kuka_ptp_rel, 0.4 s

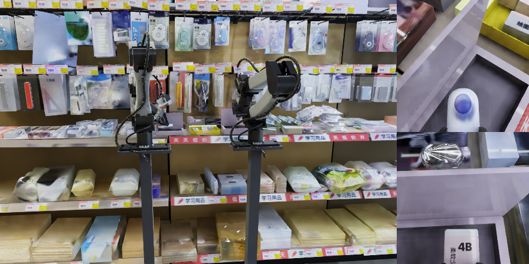R joints 9 34 16 -28 10 8, 224 -224 74, 71 -6 -70, -7 -100 2, 22. L joints 7 66 24 -21 41 52, 236 144 55, 40 -62 -67, -83 -56 2, 24. Camera -1194 157 329, 97 -12 -22, -12 -99 0

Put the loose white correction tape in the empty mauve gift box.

R: PTP_REL {A1 0.13, A2 0.18, A3 -0.50, A4 0.02, A5 0.79, A6 0.24}
R: GRIP(16.6)
L: PTP_REL {A1 -0.31, A2 2.45, A3 0.99, A4 -0.46, A5 -0.03, A6 1.32}
L: GRIP(18.8)
